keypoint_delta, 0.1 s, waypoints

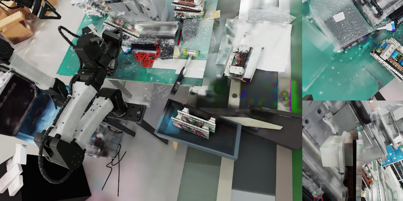R -286 456 533, 26 18 95, 55 -84 1, 7. L -574 384 665, 38 90 19, 60 -8 -80, 93. Camera 668, -29 87 41, 95 32 0

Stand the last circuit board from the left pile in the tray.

R531482495559507475557525465 L501501501502500497496501503
